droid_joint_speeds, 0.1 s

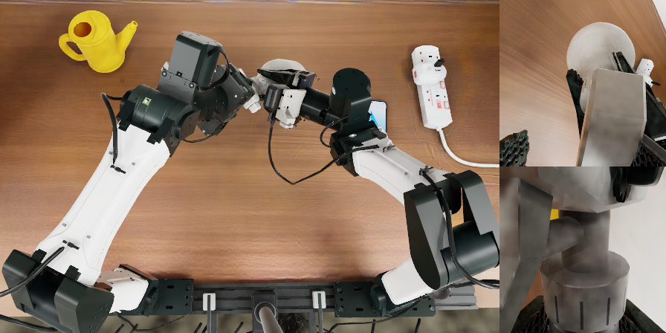R joints 19 98 49 38 -42 -51, 396 8 212, 47 87 -16, 69 -25 67, 37. L joints -25 85 81 -47 13 -66, 342 51 261, 46 -46 -76, 43 -63 64, 59. Camera 4 33 929, 30 0 -95, 0 -100 0

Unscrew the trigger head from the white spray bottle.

[0.00, 0.00, 0.00, 0.00, -0.01, 0.00, 1.00, -0.01, -0.08, 0.06, -0.13, -0.02, 1.59, 0.31]
